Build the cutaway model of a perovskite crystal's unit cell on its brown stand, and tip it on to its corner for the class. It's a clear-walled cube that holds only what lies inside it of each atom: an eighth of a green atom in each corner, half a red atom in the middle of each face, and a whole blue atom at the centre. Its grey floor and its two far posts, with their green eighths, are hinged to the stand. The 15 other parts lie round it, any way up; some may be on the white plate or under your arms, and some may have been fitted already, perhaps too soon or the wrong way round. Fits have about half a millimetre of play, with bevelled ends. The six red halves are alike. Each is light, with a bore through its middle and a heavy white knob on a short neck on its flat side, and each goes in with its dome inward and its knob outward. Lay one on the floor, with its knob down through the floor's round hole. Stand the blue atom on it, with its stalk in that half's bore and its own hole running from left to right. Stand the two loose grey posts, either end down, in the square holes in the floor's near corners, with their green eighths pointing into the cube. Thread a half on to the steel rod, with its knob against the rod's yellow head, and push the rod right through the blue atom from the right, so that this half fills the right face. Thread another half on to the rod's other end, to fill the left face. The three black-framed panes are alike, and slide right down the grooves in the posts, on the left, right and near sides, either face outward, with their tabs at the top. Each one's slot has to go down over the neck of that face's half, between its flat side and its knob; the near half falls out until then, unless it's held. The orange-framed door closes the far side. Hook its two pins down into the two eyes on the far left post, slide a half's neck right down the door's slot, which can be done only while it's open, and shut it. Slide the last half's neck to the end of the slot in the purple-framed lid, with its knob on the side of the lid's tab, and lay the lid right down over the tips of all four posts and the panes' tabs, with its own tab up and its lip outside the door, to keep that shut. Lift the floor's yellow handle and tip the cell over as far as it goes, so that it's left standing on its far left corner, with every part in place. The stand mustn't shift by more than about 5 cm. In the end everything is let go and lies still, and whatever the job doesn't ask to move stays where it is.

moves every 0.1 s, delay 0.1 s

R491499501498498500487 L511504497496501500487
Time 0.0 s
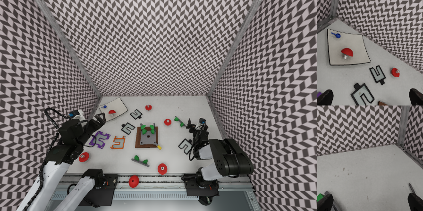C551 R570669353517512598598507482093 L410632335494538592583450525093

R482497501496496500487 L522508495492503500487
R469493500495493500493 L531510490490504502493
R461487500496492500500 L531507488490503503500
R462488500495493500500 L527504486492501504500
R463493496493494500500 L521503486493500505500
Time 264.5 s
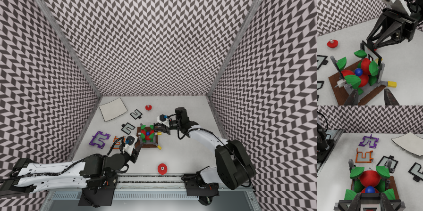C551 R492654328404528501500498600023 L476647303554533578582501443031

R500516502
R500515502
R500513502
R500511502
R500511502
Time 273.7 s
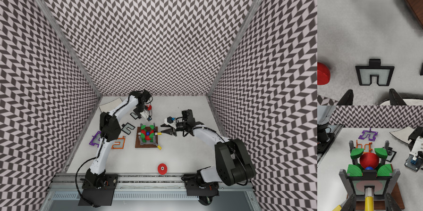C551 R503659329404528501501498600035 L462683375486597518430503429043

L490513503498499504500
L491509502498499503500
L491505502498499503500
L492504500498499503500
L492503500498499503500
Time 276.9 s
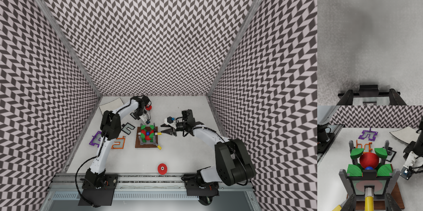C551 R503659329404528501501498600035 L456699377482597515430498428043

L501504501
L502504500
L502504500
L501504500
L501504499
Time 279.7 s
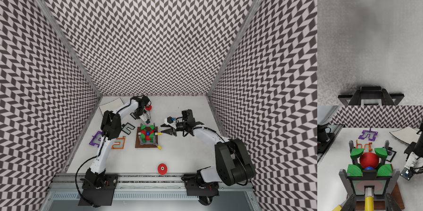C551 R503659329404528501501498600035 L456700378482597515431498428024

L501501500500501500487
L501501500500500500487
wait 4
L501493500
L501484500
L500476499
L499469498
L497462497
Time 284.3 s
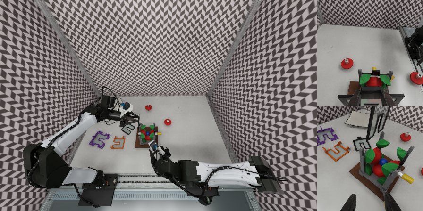C551 R491654298445540573578493562035 L470636331594533502505493400024

R500489504503507511500 L496481486508503490490
R499486504502506510500 L498483490508503492490
R499484504502505510500 L498486493509502494490
R499485503502504509500 L497485494509501495490
R499485503502504509500 L497486494508501495490
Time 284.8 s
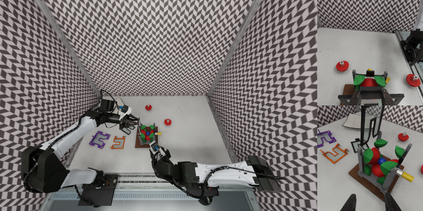C551 R491655298446538575580495560035 L470638329596529501504492400024

R499486503502504508500 L497487494508501495490
R499488502501503507500 L497487494508501495490
R500491502501502505500 L497486494508501495490
R500494501500501503500 L497484494509501495490
R500496500 L497483494509502495490
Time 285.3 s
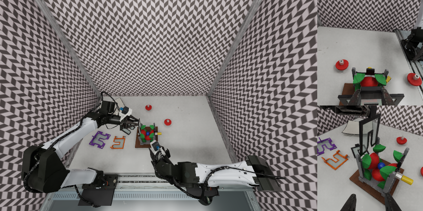C551 R490652299446533577582499558035 L470640329596529502504492400024

R500498500 L497481494508502495490
L497480495508501495490
L497480495508501495490
L497480495508501495490
L497482495507501496490
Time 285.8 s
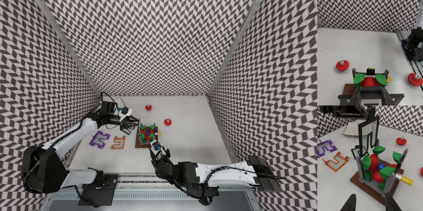C551 R491651299446533577582500557035 L470638329596527502504495400024

L498488496505501497490
L500495498
hold
hold
hold
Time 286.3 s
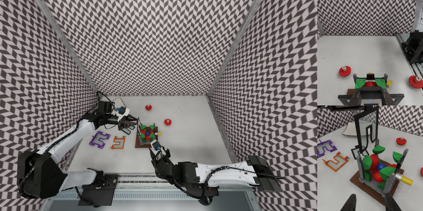C551 R491651299446533577582500557035 L469635328597524502503499400024

hold
L500501500500501502490
L500501500501502503490
L500505500500502503490
L500508502
L500512502
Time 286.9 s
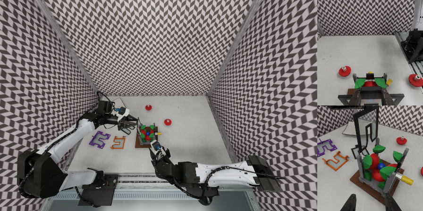C551 R491651299446533577582500558035 L469635327597525501501501400024

L501513502
L500515502
L500517502
L500515504
L501512504
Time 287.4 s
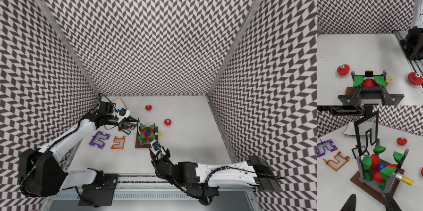C551 R490651299445533577582500558035 L469638327597525500500501400024

L501509504
L500508503
L500508503
L500508503
L501508503
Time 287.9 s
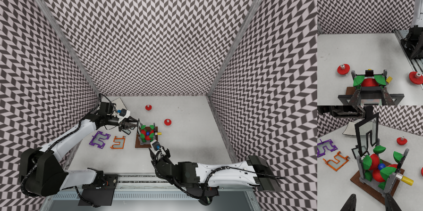C551 R490651299445533577582500558035 L469639327597525500500501400024

L500506503
L500504502
L500502501
hold
hold
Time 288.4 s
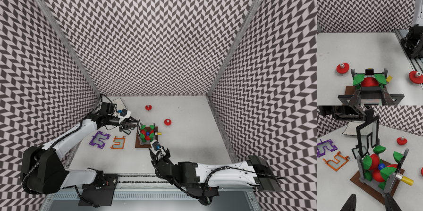C551 R490651299445533577582500558035 L469640328597526500500500400024

hold
L499502501
L499504501
L499505501
L499507501
L500507502
L500505502
L499503502
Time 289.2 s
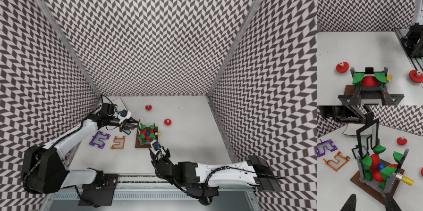C551 R490651299445533577582500558035 L469642328597526500500500400024

L499503501
L499503501
L499502501
L499502501
L500502500
L500502500
L500502500
L500502500
L500502500
L500502500
L500502500
L500502500
hold
L500507500
L500513500
L500518500
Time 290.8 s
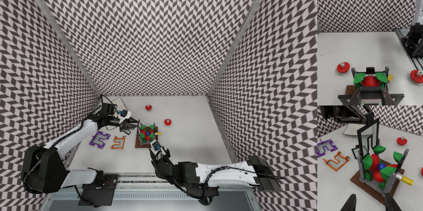C551 R490651299445533577582500558035 L469642328597525500500500400024

L500523501
L501528501500499503490
L503533500500499505490
L503538501499498506490
L503541502498498507490
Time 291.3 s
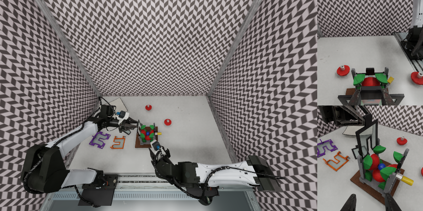C551 R490651299445533577582500558035 L469649328597523500500500400024

L502522503501499503490
L501514501
L501513501
L501514501
L501508501
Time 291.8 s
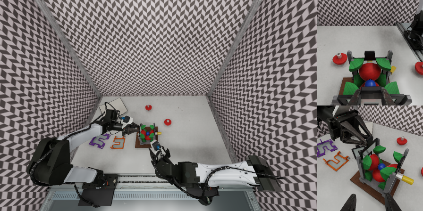C551 R490651299445533577582500558035 L469657328597526501501500400024

L501507500
L501505500
L501507500
L501504500
L501503500
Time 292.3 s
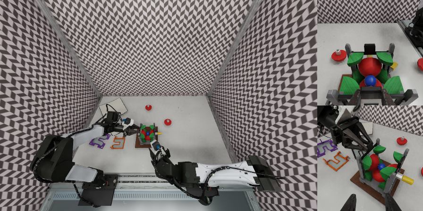C551 R490651299445533577582500558035 L469662328596526501501500400024

L501503500
L501505500
L501504500
hold
hold
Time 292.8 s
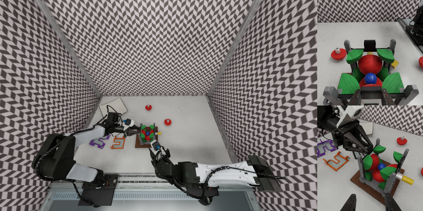C551 R490651299445533577582500558035 L469664328597526501501501400024

hold
hold
L501501500500500500514
L500501500500500500513
L500501500500500501510
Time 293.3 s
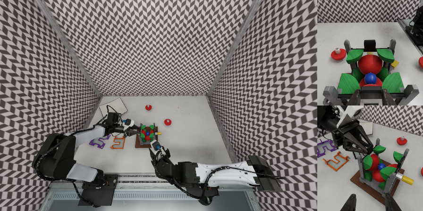C551 R490651299445533577582500558035 L469664328597526501501501400030

hold
hold
hold
hold
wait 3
R500500500500500500540 L492497501
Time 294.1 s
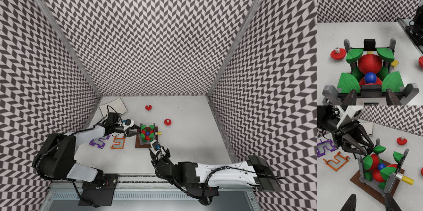C551 R490651299445533577582500558035 L469664328597526501501500400035

R500500500500500500540 L484495501
R500500500500500500539 L478494501
R500500500500500500518 L476490500
R500500500500500500510 L478488499502501497500
L479487496502502496500
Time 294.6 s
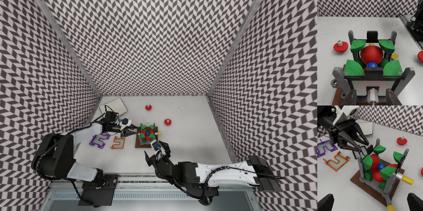C551 R490651299445533577582500558091 L463665329595531503503499400035

R489496494500496499500 L485486494501502495500
R479491488500493499500 L492485493501501495500
R466490482500487495500 L496484491500499495500
R460495478500484490500 L495481491500497496500
R463501480500484488500 L495480491501496496500
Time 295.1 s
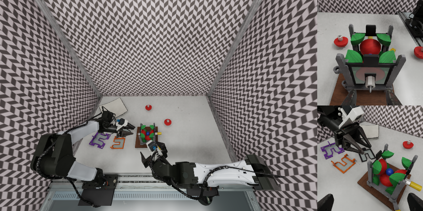C551 R484647296441533574578500563092 L457664327594533502504497400035

R472507492501484482500 L491479488500492498500
R481511505501485477500 L489481485499489499500
R492507520501488476500 L489482486500489499500
R501503531501491478500 L491483491502490499500
R506501533501492479500 L492487494502491498500
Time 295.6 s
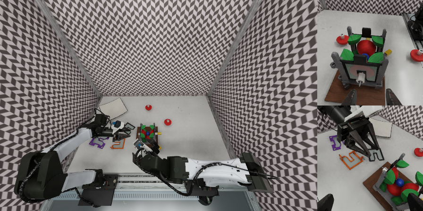C551 R475643300438544565567485573092 L454659321593536513515497401035

R505505522500492483500 L494490497502494498500
R502502520500492486500 L495490497502494497500
R501498521499493488500 L495490497503494497500
R500490528499494490500 L495490495503493497500
R495485532498495492500 L494489496504493498500
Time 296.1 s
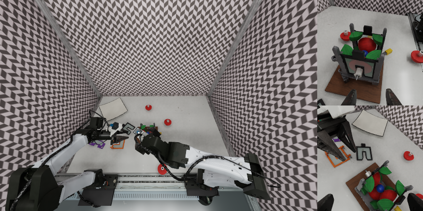C551 R477638313443551564562475575092 L452658317591537520523495403035

R490487531497494493500 L495489497505494498500
R485491529497494493500 L495490497505494497500
R488500518496494494500 L496492499504495497500
R483506518495494495500 L497492499504495497500
R478510521494494495500 L497491500505496497500
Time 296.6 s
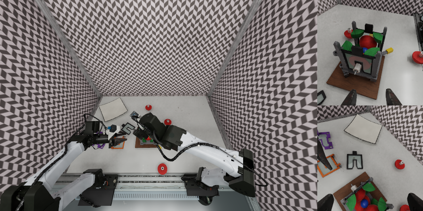C551 R473630325443553563559474576092 L450658315589538526530495405035

R471510529493495496500 L496492499505495497500
R479511520494496496500 L497491501506497497500
R479519516493496496500 L498491501506497497500
R477524514492495496500 L498491502506497497500
R471528521491496497500 L498492501506497497500
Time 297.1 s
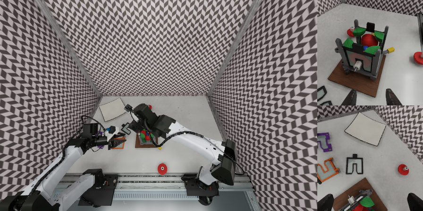C551 R464631334443558558556477579092 L449658313587539530534495406035

R471537521490496496500 L497491501506497497500
R473542517489496495500 L498492502506497497500
R474542514489497496500 L498492502506498497500
R475542511489497496500 L499492502506498497500
R478544510488498497500 L498491503506498497500
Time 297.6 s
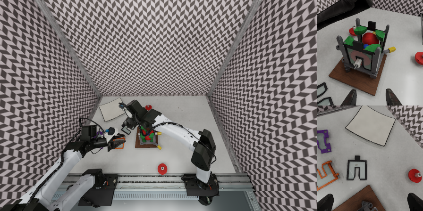C551 R452644344445567550553482583092 L448658312586539533538496408035

R480547509488499497500 L498491502506498497500
R482550508488499496500 L498491503506498497500
R483551506488500496500 L499491502506499497500
R484551505488500496500 L499492502506499497500
R486552503488500496500 L499492503506499497500
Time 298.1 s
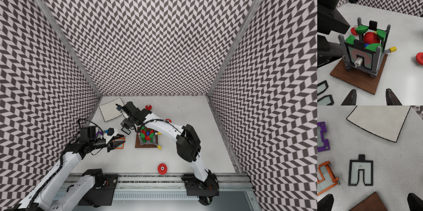C551 R444660348447574542551488585092 L447658311585539536540496408035

R488553502488500496500 L499492503506499497500
R490552500488501496500 L500491503506499497500
R494541499490501497500 L500491503506499497500
R496536497491501497500 L500490503507499497500
R497531497492500497500 L500491503506499497500
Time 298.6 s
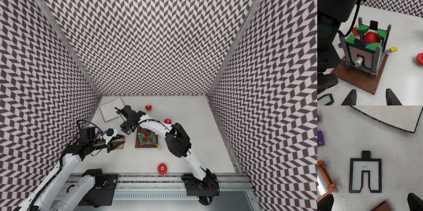C551 R440675349451580535552494585092 L447658311585538538542497409035

R496529497492500498500 L500493502505500498500
R497530496492500497500 L501495501503501498500
R500531495492500497500 L501496499
R500528495493500497500 L502498498
R500525495493500497500 L501499498
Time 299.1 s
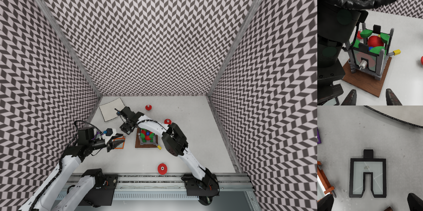C551 R438680349452581533551496586092 L447656312585535540543500410035

R500524495494501498500 L501500498
R500524495494501498500
R500525495494500497500
R501524495494500497500
R501522495494500497500
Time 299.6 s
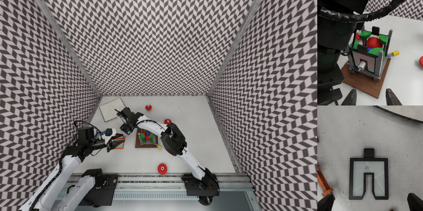C551 R438683349452582532552497585092 L447656312585534540542500409035

R502519494495500498500
R502515494495500498500
R502515494495500498500
R502515495495500498500
R502514495496500498500
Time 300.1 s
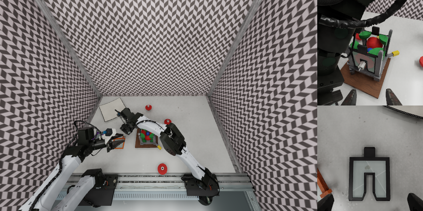C551 R438685349453583530552498585092 L447656312585534540542500409035

R501511496497500499500
R501506497
R501502499
R501502499
R501502499
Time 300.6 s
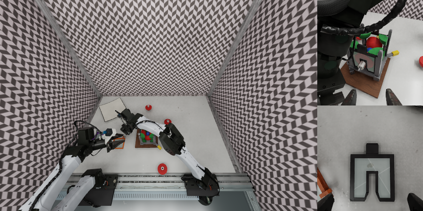C551 R438688348454584528552500585092 L447656312585534539542500409035

R501502500
R501502500
hold
hold
hold
hold
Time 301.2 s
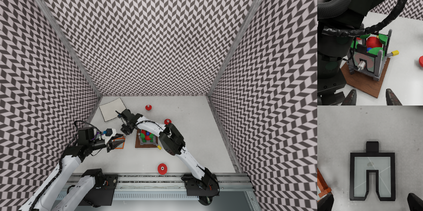C551 R438688348454585527552500585092 L447656312585534539542500409035

hold
R497503503
R495508506
R494513508
R492516509501500500500
R493508508
R491501509503500502500
R490498509503500502500
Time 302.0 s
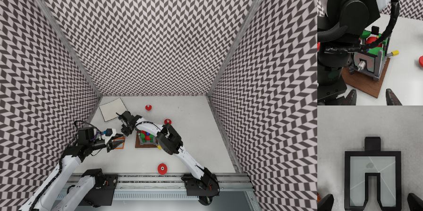C551 R438696348456586526552501585092 L447656312585534539542500409035

R490496509503500502500
R492499508503500502500
R494502506
R493503506
R493505506
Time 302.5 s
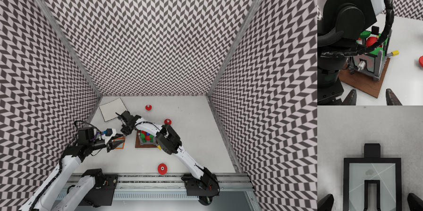C551 R436697350455585527552501585092 L447656312585534539542500409035

R492505507
R493500507
R493496506
R495493505
R495493505
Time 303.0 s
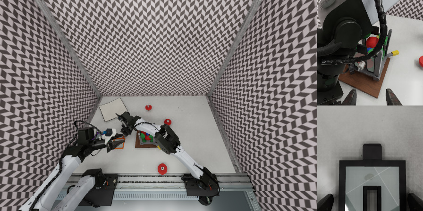C551 R435700350455585527552501585092 L447656312585534539542500409035

R495493505
R495493505
R496495503
R499499501
hold
R501502501
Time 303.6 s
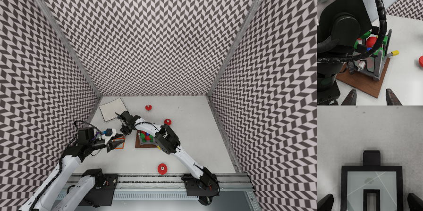C551 R433698351454584528552500585092 L447656312585534539542500409035

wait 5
R500500501
R501500502
R500501502
R499503503
R498504503
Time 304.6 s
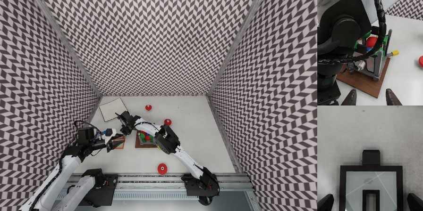C551 R433699351454584528552500586092 L447656312585534539542500409035

R497504503
R498502502
hold
hold
hold
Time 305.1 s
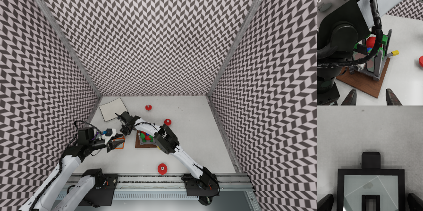C551 R433700352454584528552500586092 L447656312585534539542500409035

hold
hold
R502502500499501499480
R502502500499500499480
R502502500499500499488
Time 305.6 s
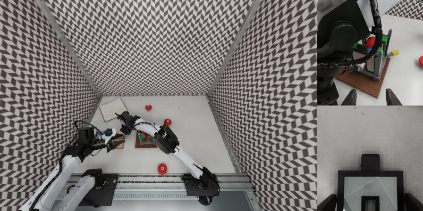C551 R432699352454584528552500586083 L447656312585534539542500409035

R502502499499500499489
R502501499499500499489
R502502499
R502502499
R501502500
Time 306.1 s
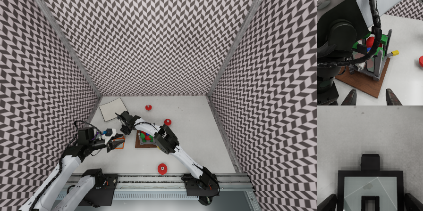C551 R432699352454584528552500586083 L447656312585534539542500409035

hold
hold
R501502500
R501502500
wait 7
R503493498 L500500500500499500490
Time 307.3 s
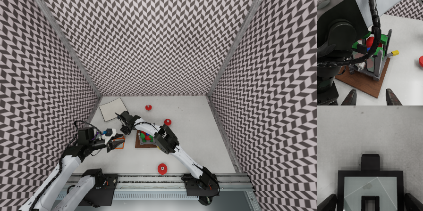C551 R432699352454584528552500586083 L447656312585534539542500409035

R504485497 L500500500500499500490
R506477496 L500500500500499500495
R508469495
R510461493
R510453493
